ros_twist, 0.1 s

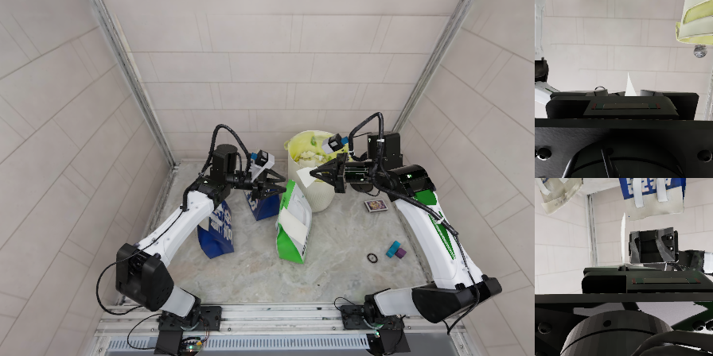R 296 -87 429, 32 87 -37, -93 37 7, 0. L 292 4 381, -3 -99 -14, 100 -2 -3, 37. Camera -131 56 899, 65 -1 -76, -1 -100 1

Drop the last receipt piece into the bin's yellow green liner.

right_twist: {linear: {x: 0.175, y: -0.136, z: 0.001}, angular: {x: -0.04, y: -0.05, z: -0.27}}
right_gripper: {position: 0.000}
left_twist: {linear: {x: 0.080, y: 0.030, z: -0.020}, angular: {x: 0.27, y: 0.27, z: 1.00}}
left_gripper: {position: 0.040}
